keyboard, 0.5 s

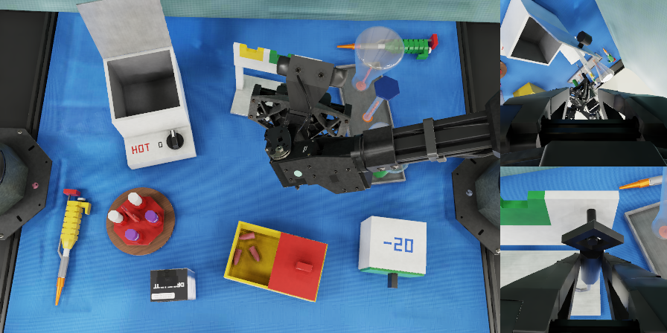R 97 678 330, 20 54 82, 97 0 -23, 14. L -268 494 416, 71 70 2, 46 -49 74, 32. Camera 819, 1 96 27, 100 -1 0

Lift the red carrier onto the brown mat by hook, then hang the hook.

R> d2 f7 w8 x14
